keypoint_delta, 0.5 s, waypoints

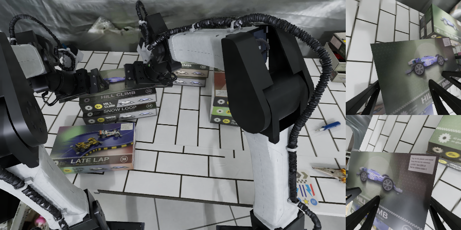R -102 455 507, -49 81 33, 85 35 39, 94. L -249 450 478, 33 76 56, 93 -36 -6, 94. Camera 558, -1 77 64, 100 1 0

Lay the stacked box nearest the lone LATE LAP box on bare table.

R508429467484477498472492509 L532439482521482484530496510
